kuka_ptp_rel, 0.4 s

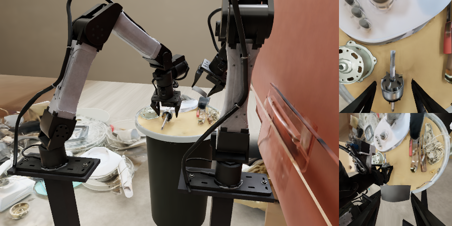R joints -1 86 67 -53 -28 8, 323 -151 152, 27 48 -83, 0 -87 -50, 59. L joints -38 118 83 -40 -9 -33, 363 -23 33, 31 -4 -95, -7 -100 2, 66. Camera -515 -166 404, 91 14 -38, 15 -99 0

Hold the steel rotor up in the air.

R: GRIP(18.4)
L: PTP_REL {A1 0.00, A2 0.20, A3 -0.66, A4 0.96, A5 0.02, A6 0.25}
L: GRIP(65.3)
